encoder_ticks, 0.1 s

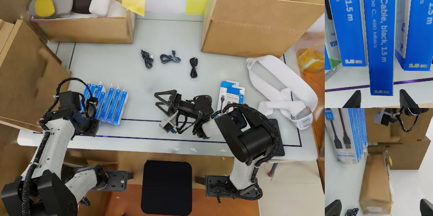R joints 30 117 36 80 -45 -90, 316 50 127, 27 96 -1, 2 1 100, 93. L joints 17 74 40 -49 0 28, 207 326 58, 13 4 -99, -19 -98 -6, 47. Camera 45 20 817, 33 1 -94, 5 -100 0
2385,3383,2458,2959,1538,1021,93,2236,2889,2507,1491,2047,2362,47

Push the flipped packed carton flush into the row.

2385,3383,2458,2959,1538,1021,94,2233,2886,2508,1481,2040,2363,48
